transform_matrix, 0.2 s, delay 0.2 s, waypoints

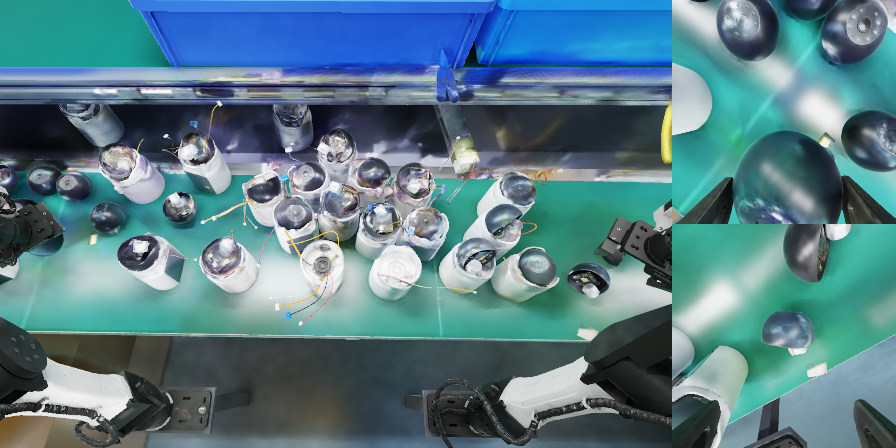R 254 -555 159, 5 -4 -100, -58 -81 0, 93. L 315 569 108, 30 25 -92, 63 -78 -1, 72. Camera 43 -33 825, 39 1 -92, 1 -100 0
right matrix: 0.812 -0.582 0.046 0.254 -0.581 -0.813 -0.039 -0.555 0.060 0.005 -0.998 0.159; gripper: 0.093
left matrix: 0.715 0.630 0.303 0.315 0.576 -0.777 0.254 0.569 0.396 -0.007 -0.918 0.108; gripper: 0.072

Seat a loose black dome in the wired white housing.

right matrix: 0.815 -0.578 0.043 0.254 -0.577 -0.816 -0.039 -0.555 0.058 0.007 -0.998 0.159; gripper: 0.094
left matrix: 0.828 0.473 0.303 0.336 0.442 -0.881 0.167 0.499 0.346 -0.004 -0.938 0.168; gripper: 0.068
